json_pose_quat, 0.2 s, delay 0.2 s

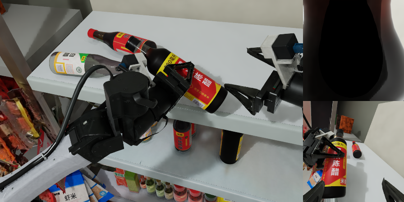R 193 -118 500, 56 83 -2, 80 -54 26, 91. L 223 3 460, 86 -50 -7, -18 -43 89, 64. Camera -251 -21 867, 69 15 -71, 11 -99 -11
{"right": {"position": [0.193, -0.118, 0.500], "rotation": [0.244, -0.581, -0.413, -0.658], "gripper": 0.091}, "left": {"position": [0.223, 0.003, 0.460], "rotation": [0.495, 0.703, 0.204, 0.469], "gripper": 0.064}}

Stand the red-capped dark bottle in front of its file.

{"right": {"position": [0.217, -0.107, 0.522], "rotation": [0.277, -0.591, -0.401, -0.643]}, "left": {"position": [0.163, 0.022, 0.454], "rotation": [0.503, 0.683, 0.135, 0.512], "gripper": 0.023}}
